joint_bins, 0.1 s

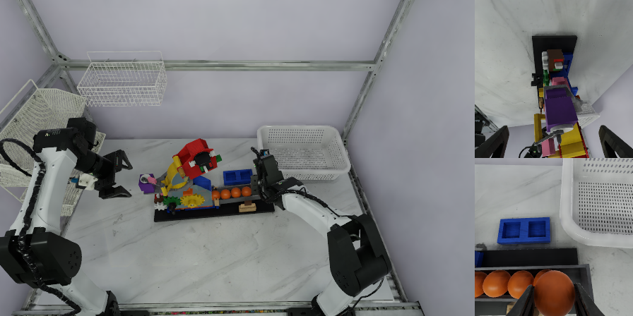R joints 26 94 65 -20 14 16, 416 -149 134, 68 6 -73, 8 -100 -1, 39. L joints 6 98 107 -88 24 -94, 337 274 249, 21 -39 -90, 97 15 16, 89. Camera -120 -41 891, 65 -2 -76, -2 -100 1

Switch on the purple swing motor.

128 128 128 128 128 128 97 128 128 128 129 128 128 245
